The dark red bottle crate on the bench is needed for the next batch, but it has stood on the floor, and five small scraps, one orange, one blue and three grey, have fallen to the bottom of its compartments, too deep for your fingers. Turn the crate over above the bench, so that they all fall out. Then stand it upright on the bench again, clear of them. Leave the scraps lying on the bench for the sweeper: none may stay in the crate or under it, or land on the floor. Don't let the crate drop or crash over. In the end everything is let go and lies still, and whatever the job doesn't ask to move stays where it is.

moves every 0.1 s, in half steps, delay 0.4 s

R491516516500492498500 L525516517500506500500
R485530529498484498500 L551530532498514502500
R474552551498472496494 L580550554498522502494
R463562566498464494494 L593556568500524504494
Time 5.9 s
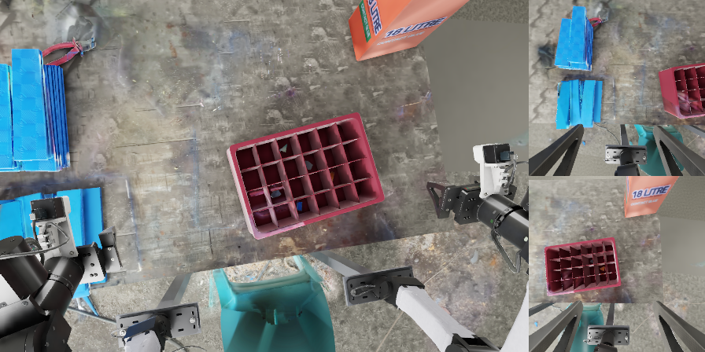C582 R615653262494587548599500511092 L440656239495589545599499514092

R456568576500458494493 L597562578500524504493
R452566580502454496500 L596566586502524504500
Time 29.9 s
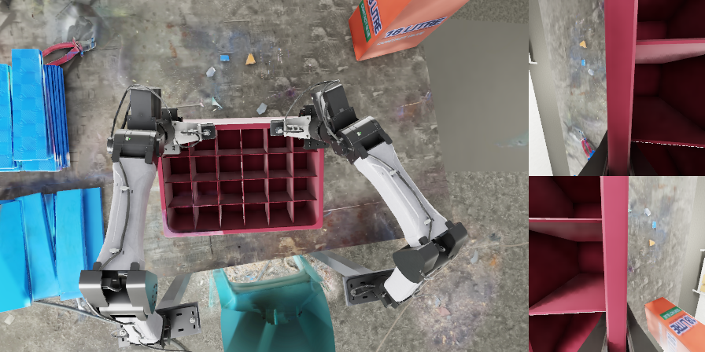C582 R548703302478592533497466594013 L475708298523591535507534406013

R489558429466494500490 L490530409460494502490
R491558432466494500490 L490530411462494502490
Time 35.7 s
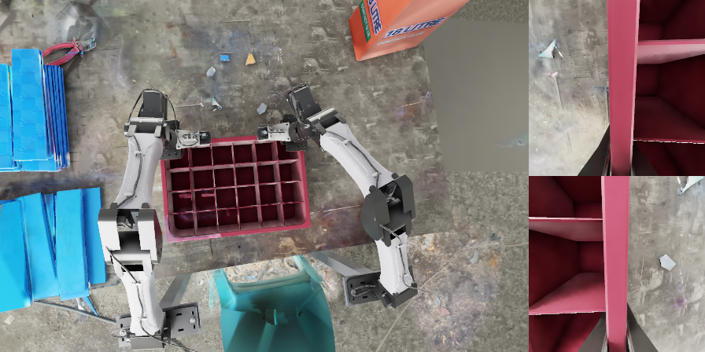C582 R544744300475597504493494600016 L471745293523597505510503400017

R535532480491506480500 L483544479491502520500
R535502482493504480500 L483514477491502520500
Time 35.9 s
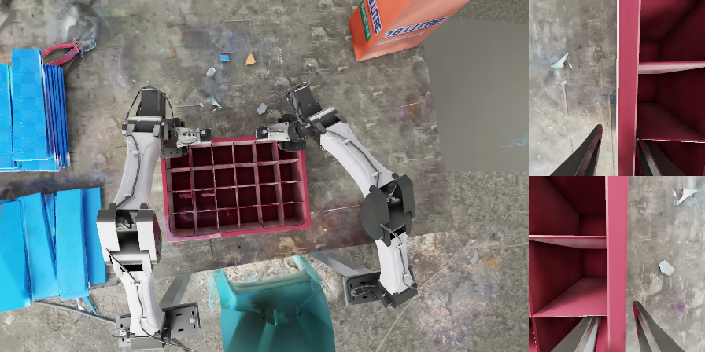C582 R542743299471596502493496600042 L474743294530595507510504401043

R531472485495504482500 L483484475491500520500
R524426491503502484500 L483440471495500520500
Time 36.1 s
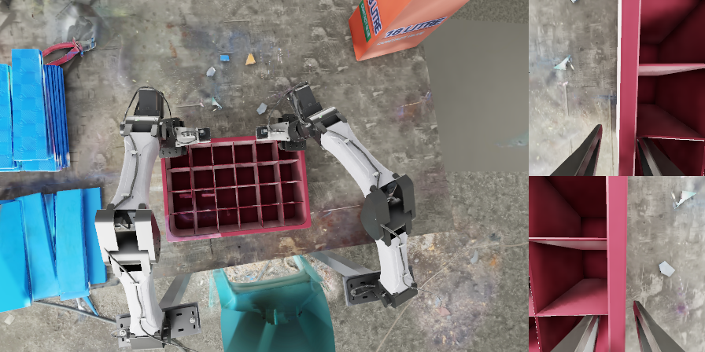C582 R542743299470595501493496600042 L474742294533594507511503401043

R518384501511502486500 L483398471497500520500
R516350497518502491510 L483358471505500520510
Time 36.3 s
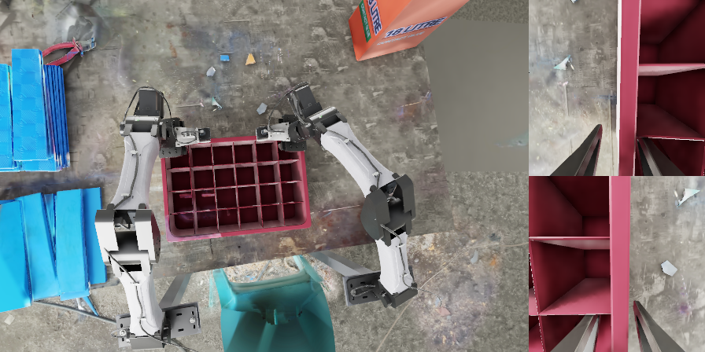C582 R542743298471596499494499600042 L474742294533594507511503401043

R514318491524500493510 L481336473513500521510
R510350494524500493526 L477378481511500521526
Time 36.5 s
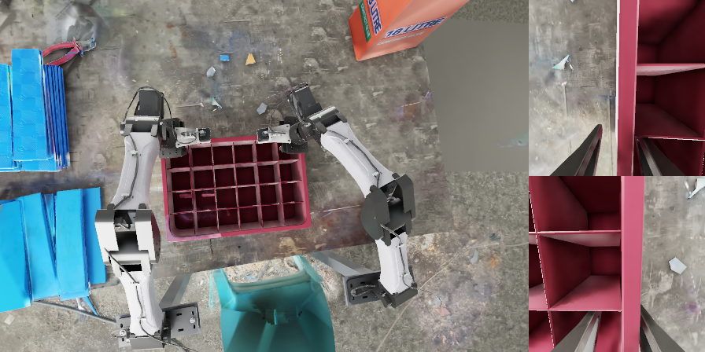C582 R543743296473596496494502600042 L474742293533594505511502401043

R513370475524500493522 L466400464511496523521
R518392457524500491511 L458420448509494522511
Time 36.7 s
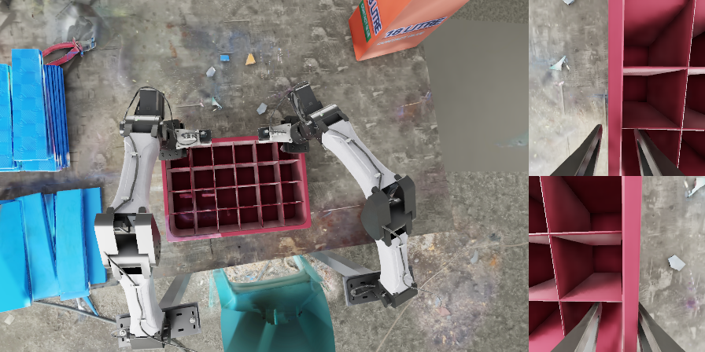C582 R544739296474597496495503600045 L475737291532595503510500401046

R520422461520500491500 L456450450505494524500
R515440485520500493500 L457468470505494524500
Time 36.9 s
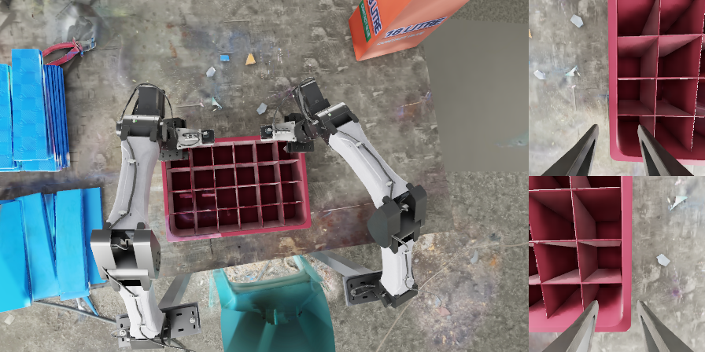C582 R544730296474596498495501600052 L477727290532594505509503400053

R512462507518502493500 L458492490503494524500
R518482507514504491500 L456514490499494524500
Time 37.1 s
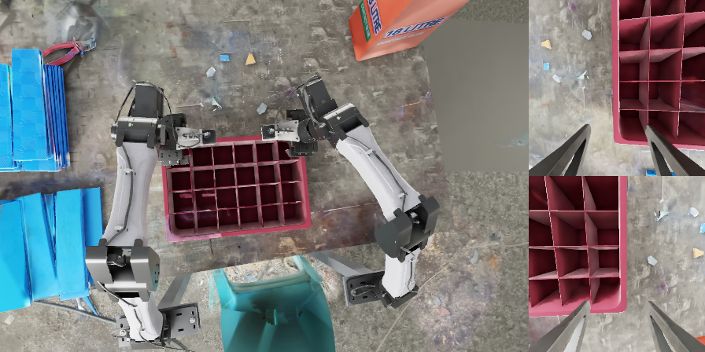C582 R544718294472596503495495600073 L478715288533594510508508401073

R518484507512504491500 L454516492499494524500
R516484507512502491500 L454516492499494524500
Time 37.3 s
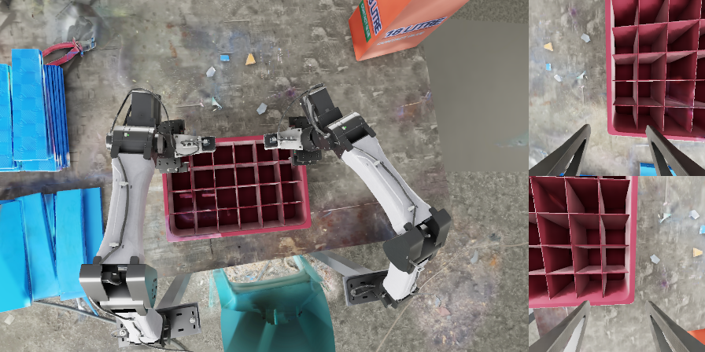C582 R544713289472596505494493600073 L478710285533594512508510401074

R510478510514502495500 L456508498501494524500
R506476508512500497500 L458502504503494522500
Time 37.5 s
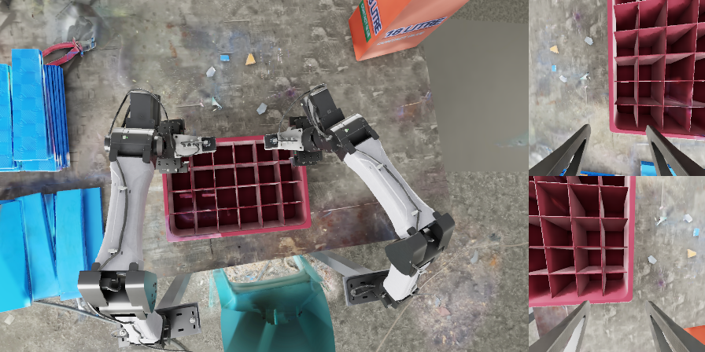C582 R544711289472596506494492599073 L478708285533593513508511401074

R502482506508500500500 L464498504505496520500
R498494506 L470498505503496516500
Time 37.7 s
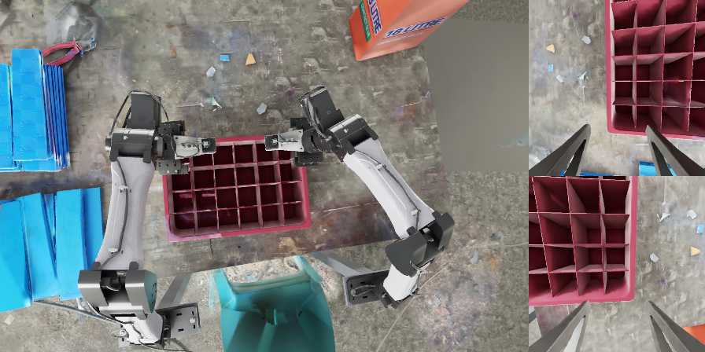C582 R545712289474597506495492600073 L478709284533594511508509401074

R498504504 L480500503503498512500
R498506500 L486502503502498508500
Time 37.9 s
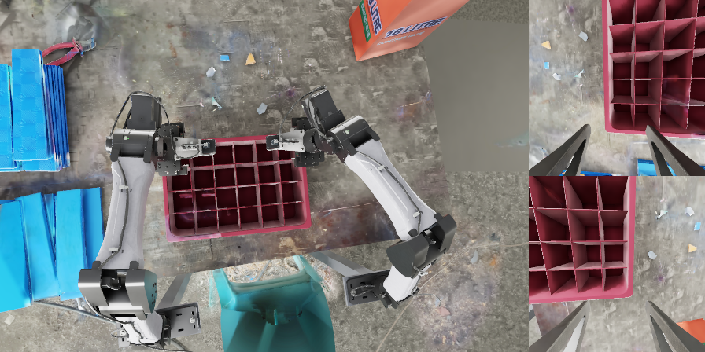C582 R546711289476597508495491599073 L477710283531594511508509401074

R500506500 L492504504
R500506498 L496502504
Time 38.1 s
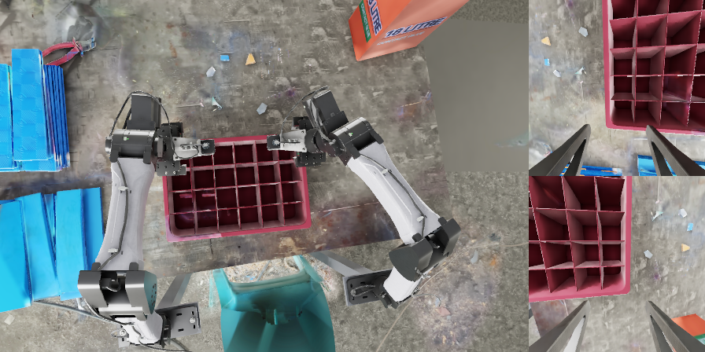C582 R546709289476596511495487599073 L476710283527595512508510401074

R500506498
R500506498
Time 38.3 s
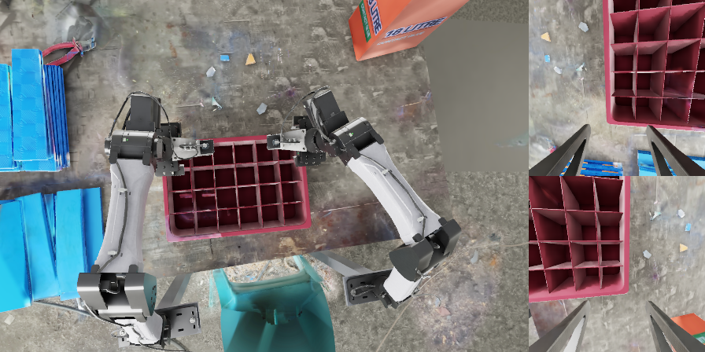C582 R546709290476596512495486599073 L474710283524596512509511401074

hold
hold
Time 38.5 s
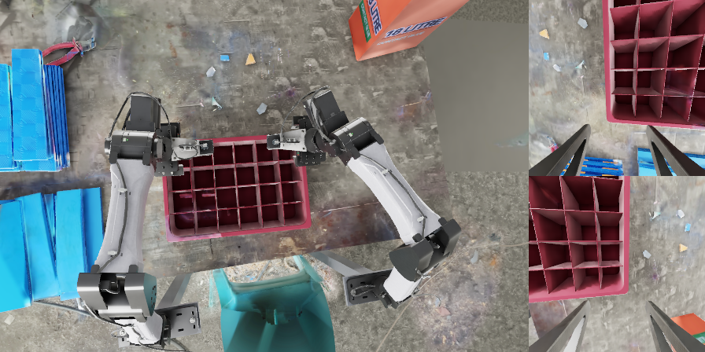C582 R546709290476596512495486599073 L473710283523597512509511401074

hold
hold
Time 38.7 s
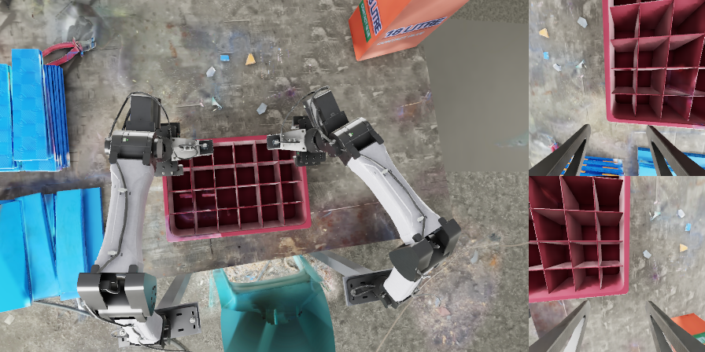C582 R546709290476596512495486599073 L473710283522597512509511401074

hold
hold
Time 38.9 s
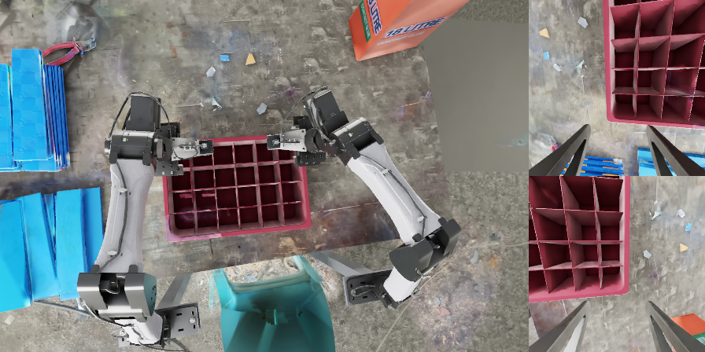C582 R546709290476596512495486599073 L473710283522597513509511401074

hold
hold
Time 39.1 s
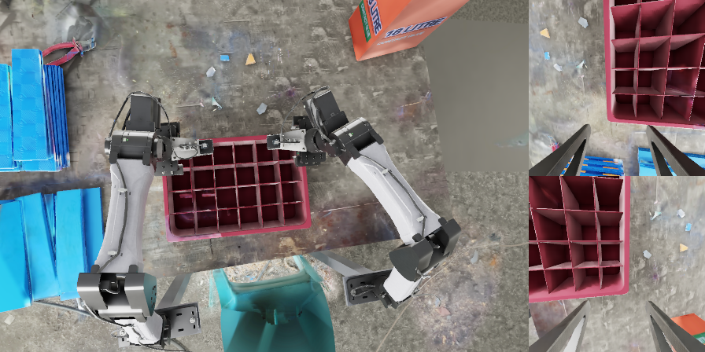C582 R546709290476596512495486599073 L473710283522597513509511401074

hold
hold
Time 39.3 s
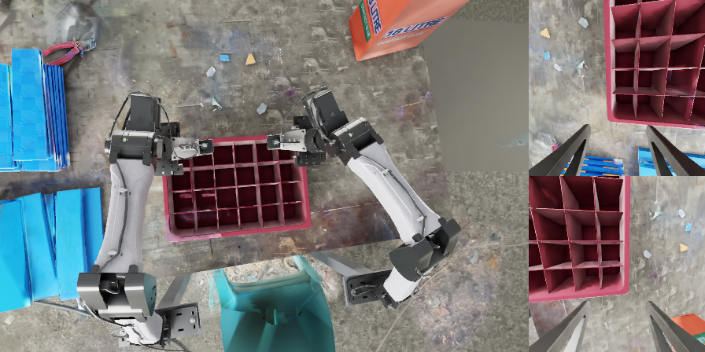C582 R546709290476596512495486599073 L473710283522597513509511401074

hold
hold
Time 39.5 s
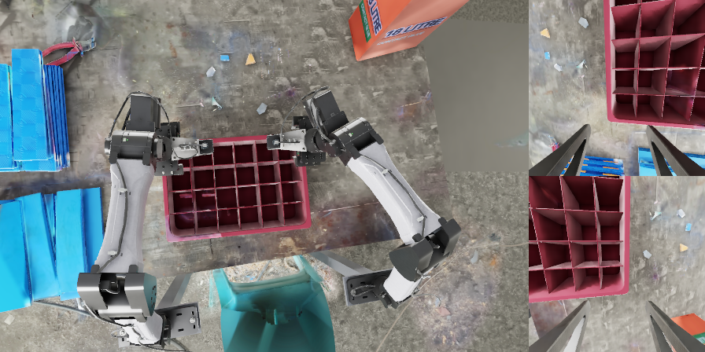C582 R546709290476596512495486599073 L473710283522597513509511401074

hold
hold
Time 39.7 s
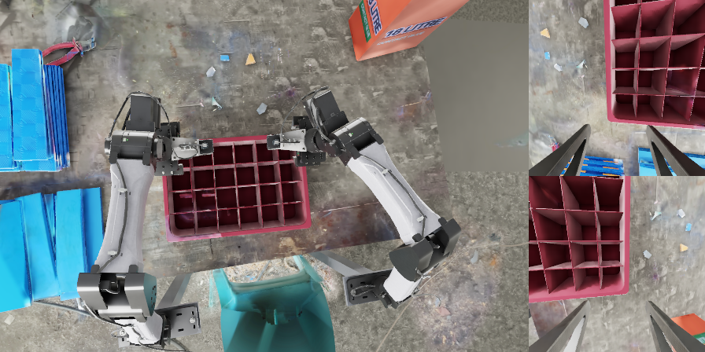C582 R546709290476596512495487599073 L473710283522597513509511401074

done
